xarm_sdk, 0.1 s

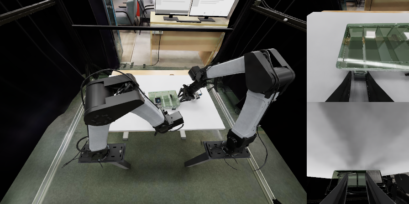R 327 -127 26, -3 53 -85, -100 -8 -1, 40. L 232 40 20, 82 11 -56, 12 -99 -2, 33. Camera -109 81 571, 60 -4 -80, -3 -100 2
right.set_servo_cartesian([327.1, -127.2, 25.6, -179.1, 32.0, -85.1])
right.set_gripper_position(359)
left.set_servo_cartesian([231.9, 40.4, 19.6, -177.6, -55.9, 4.9])
left.set_gripper_position(296)

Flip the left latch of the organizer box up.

right.set_servo_cartesian([325.7, -127.2, 24.4, -179.5, 31.8, -85.4])
right.set_gripper_position(261)
left.set_servo_cartesian([227.8, 39.3, 13.6, -176.7, -54.9, 3.2])
left.set_gripper_position(165)
